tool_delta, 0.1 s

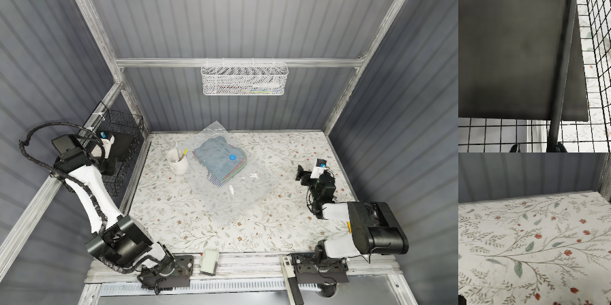R 388 756 506, 11 24 96, 99 3 -12, 95. L -459 588 424, -17 75 64, 97 23 -2, 23. Camera 885, 0 78 63, 100 0 0

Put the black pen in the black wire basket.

L500500500500500500499
